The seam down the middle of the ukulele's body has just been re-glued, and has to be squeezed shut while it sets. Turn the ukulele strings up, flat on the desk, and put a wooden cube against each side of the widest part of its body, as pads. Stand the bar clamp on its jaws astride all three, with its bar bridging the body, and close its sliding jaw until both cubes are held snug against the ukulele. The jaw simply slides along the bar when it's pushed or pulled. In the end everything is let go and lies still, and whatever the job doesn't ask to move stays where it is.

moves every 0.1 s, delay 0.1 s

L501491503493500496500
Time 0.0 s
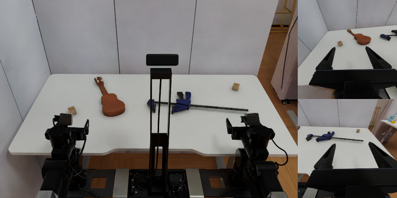C537 R589675451497503600600493503097 L427677449500506600600507500097

L503481505487501493500
L503475511483502492500
L504478516480502491500
L506482521478502492500
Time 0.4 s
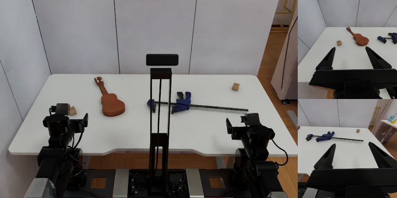C537 R589675451497503600600493503097 L428670450502518598600496499097

L505483525478500493500
L506486529478499493500
L507489532478499494500
L512494536477500495500
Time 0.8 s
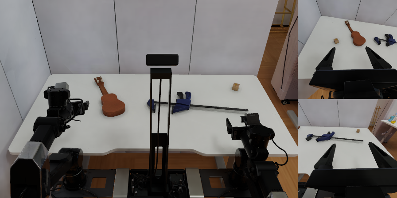C537 R589675451497503600600493503097 L429662458504541591599484503097

L514497539477500495500
L514502542477499496500
L514505544477498497500
L510508531484499499500
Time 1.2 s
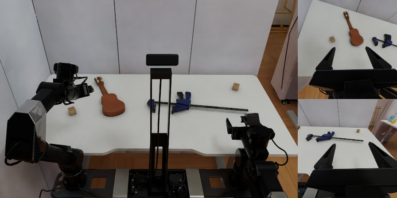C537 R589675451497503600600493503097 L432659470506562579597478510097

L512512531485499500500
L514514532483498499500
L513510530486499499500
L513517530485498500500
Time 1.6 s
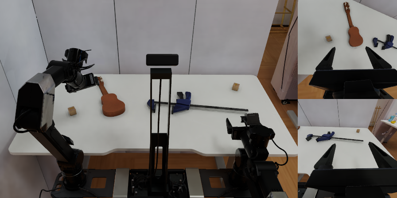C537 R589675451497503600600493503097 L436660480505574567596478517097

L515521531483497500500
L516518530486498501500
L516525530485498502500
L518529529484498502500
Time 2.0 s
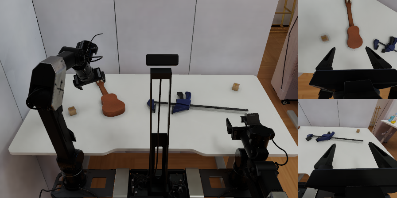C537 R589675451497503600600493503097 L440664489503584554595480525097

L517528529485498502500
L518533527485497503500
L518536525485497503500
L518536523486498503500
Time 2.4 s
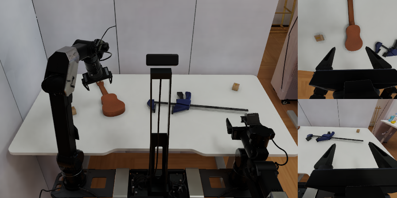C537 R589675451497503600600493503097 L445672498500592539593486533097

L512528516490499503500
L510525512492499503500
L510522509493499502500
L510520509494499502500
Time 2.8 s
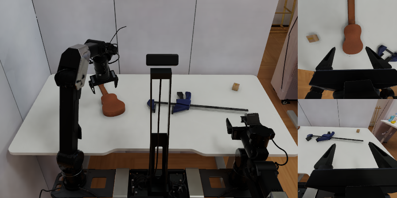C537 R589675451497503600600493503097 L449680503496596528593493537097

L508519508494499502500
L507516506495499501500
L507513505496500501500
L506512504496500501500
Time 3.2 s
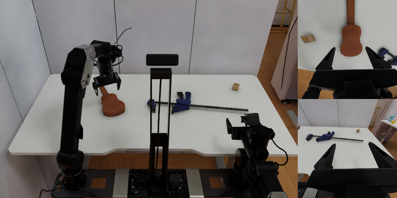C537 R589675451497503600600493503097 L451685506494597522592497539097

L506511505497500501500
L505511505497500501500
L505510504497500501500
L504507503
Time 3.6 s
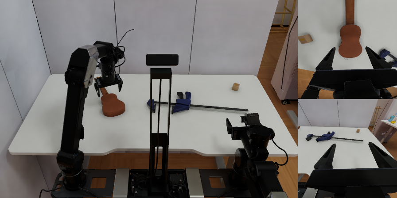C537 R589675451497503600600493503097 L453688507493598519592499540097

L503505502
L502503501
L502502501
L502502501
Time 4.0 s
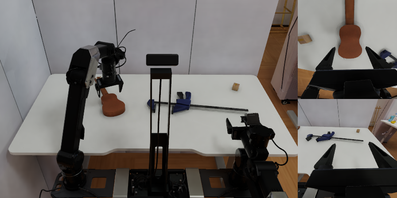C537 R589675451497503600600493503097 L453689507492598518592500540097

L502502501
hold
hold
hold
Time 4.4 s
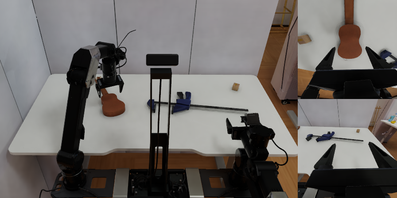C537 R589675451497503600600493503097 L453689507492598517592500540097

hold
L498512505497499499500
L495524511493498497500
L495536509493498498500
L495541505494499499500
L498533499496500500500
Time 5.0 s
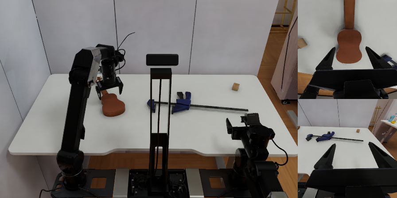C537 R589675451497503600600493503097 L452697511495599513591499542097

L499521498
L499510498499500500460
L499503499499500500460
L499500500500500500460
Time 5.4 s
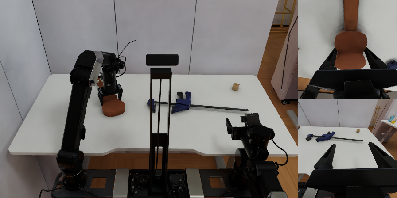C537 R589675451497503600600493503097 L452704510495599510591501542082

L500499500500500500460
L500500500500501499460
L500500500500500499460
R495486505500496507473 L503478494505500502490
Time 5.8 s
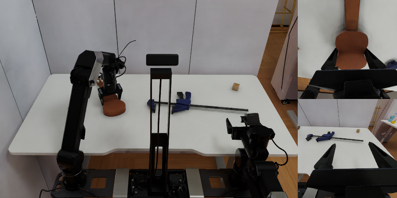C537 R589675451497503600600493503097 L452704510495599510591501542079

R490471509500493514473 L506456490510500505490
R486462514499491516483 L516451491515500499490
R485463516498491515500 L525455496519498491490
R485467519497491515500 L525470497516497487490
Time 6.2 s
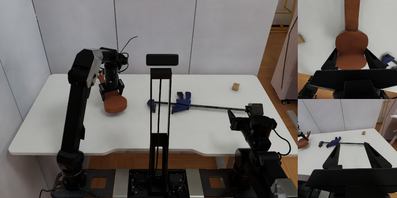C537 R585665454487502599599512513071 L456694508493597521590497544079

R486469520497492514500 L524480497513498486490
R491480515498495509500 L516487499509498490490
R491481517497495509500 L515489498507499489490
R486478520497494512500 L519490499508498486490
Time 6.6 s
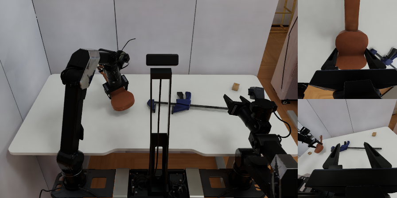C537 R580654461477502597593529522070 L464689508506594534586478545079

R487480517498494510500 L515491499507499489490
R477484516497489510500 L515490497507500489490
R482481522496492512500 L519489497507499486490
R484484520497494509500 L516490497506499488490
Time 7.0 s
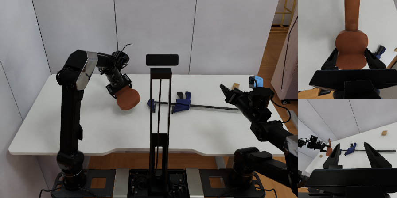C537 R575647467468502595585544528070 L470687508520588542580460545079

R486487522496495509500 L514489496506500488490
R479485523495492511500 L516488496507500486490
R484487522496495509500 L514488496506501488490
R481490522496494509500 L514487495505501488490
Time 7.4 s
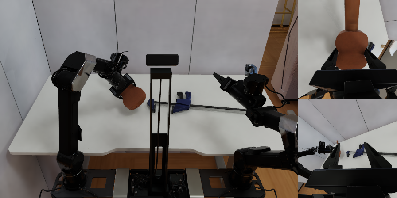C537 R568641475460502592575558532070 L476686506534581548572445542079

R477490524495493511500 L516486496506501486490
R480491522496494509500 L514487496505501488490
R478495522495494508500 L512486496505502488490
R475494524495493510500 L514485496505502486490
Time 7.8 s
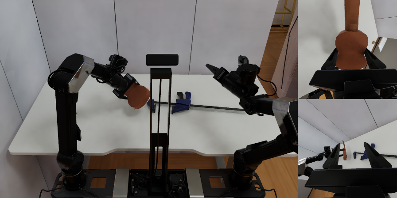C537 R561638483453502588564569533070 L482683505547572551562432538079

R476495522495493509500 L512486496505502487490
R475500523494494508500 L511485495505503488490
R473499523494493510500 L511483495505503487490
R474499522495493509500 L510484496505503488490
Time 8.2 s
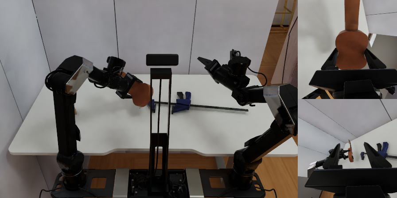C537 R552635492445501584551580533070 L487679504560560553551420533079

R473504522494494508500 L510484496505504488490
R470504522493493509500 L510483495505504487490
R471505520494493508500 L508484496504504488490
R471508519493494507500 L507483495504505488490
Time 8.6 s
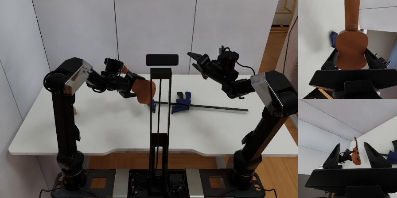C537 R541636500438500578538588529070 L491674502572547552538412526079

R469509519493493508500 L507481496505505488490
R469509518493493508500 L505482496505505489490
R469513517493494508500 L504483495505505489490
R467513516493493508500 L504483495505506489490
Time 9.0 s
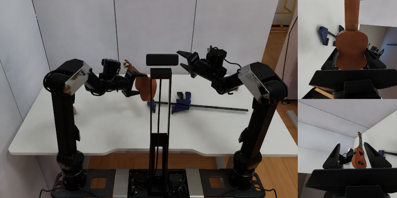C537 R530639506432500573525594523070 L494668500582532548526405520079

R467514515493493507500 L504484495505506490490
R468517514492494507500 L502485494505506491490
R467518512492493507500 L501486492506507491490
R468518510493493506500 L500486492505507491490
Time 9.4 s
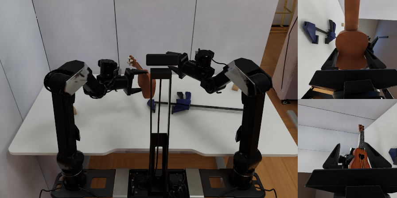C537 R518644512426500567513598514070 L496662497589517541514402511079

R479513507495496504500 L500491495503504494490
R483511504496497503500 L499494496503503496490
R484508503497497504500 L500494494503504496490
R484508503497497504500 L499493494503504496490
